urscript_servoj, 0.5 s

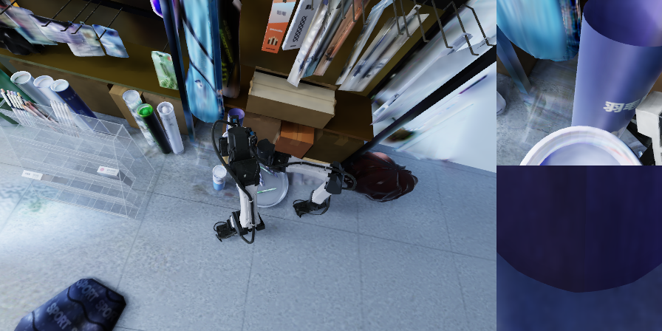R joints 53 96 79 5 15 13, 355 171 329, 77 61 -20, 58 -80 -17, 65. L joints -1 84 136 -89 6 3, 287 207 478, 80 -11 -59, -13 -99 1, 65. Camera -112 366 1193, 35 -24 -91, -29 -95 14
servoj([0.9190, 1.6829, 1.3811, 0.0859, 0.2572, 0.2275]) # right
rq_move(73) # right
servoj([-0.0197, 1.4635, 2.3707, -1.5554, 0.1035, 0.0543]) # left
rq_move(74) # left

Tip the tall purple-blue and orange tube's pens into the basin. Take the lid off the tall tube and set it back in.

servoj([0.9024, 1.9303, 1.2672, 0.6072, 0.3836, 0.0221]) # right
rq_move(131) # right
servoj([-0.1418, 1.5683, 2.4315, -1.5296, -0.0302, -0.0326]) # left
rq_move(88) # left
